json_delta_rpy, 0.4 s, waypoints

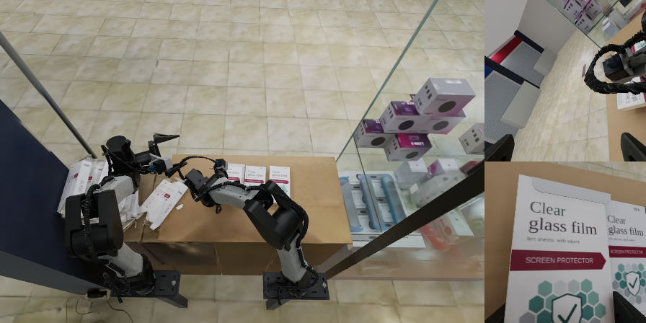R 323 -18 48, 57 -31 -76, -8 -94 33, 77. L 376 148 213, 40 -91 -5, -58 -21 -79, 93. Camera -129 -47 943, 54 -1 -84, 1 -100 2

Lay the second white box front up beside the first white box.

{"right": {"position": {"x": 2.9, "y": -2.2, "z": -14.8}, "rotation": {"roll": 1.1, "pitch": -1.5, "yaw": 0.0}, "grip": 0.80}, "left": {"rotation": {"roll": 0.0, "pitch": -0.1, "yaw": -0.1}, "grip": 1.00}}
